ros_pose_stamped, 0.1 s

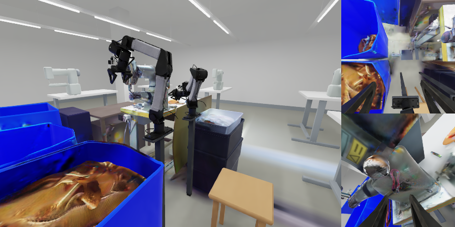R 290 -335 154, 98 -1 -19, -14 -69 -71, 45. L 283 276 320, 48 0 -88, 0 -100 0, 92. Camera -524 910 369, 53 -81 -26, -84 -55 0
right_pose: {position: {x: 0.2898, y: -0.3350, z: 0.1544}, orientation: {x: -0.707, y: 0.307, z: -0.587, w: 0.248}}
right_gripper: {position: 0.0451}
left_pose: {position: {x: 0.2825, y: 0.2759, z: 0.3197}, orientation: {x: -0.968, y: 0.003, z: -0.250, w: 0.001}}
left_gripper: {position: 0.0920}

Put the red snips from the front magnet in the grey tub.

right_pose: {position: {x: 0.2910, y: -0.3338, z: 0.1644}, orientation: {x: -0.698, y: 0.295, z: -0.602, w: 0.251}}
right_gripper: {position: 0.0442}
